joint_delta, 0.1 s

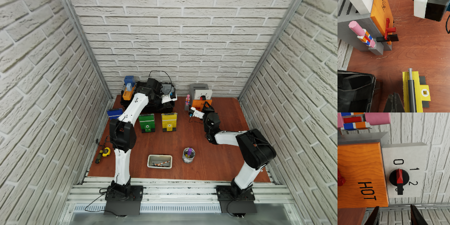R joints 24 102 46 56 27 -87, 476 -180 212, 100 -6 -1, 1 -6 100, 38. L joints -17 122 119 -56 36 64, 467 60 221, 23 -69 -69, -97 -8 -25, 0. Camera -117 68 885, 62 0 -78, 0 -100 1

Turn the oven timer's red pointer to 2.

R492501518491456466499
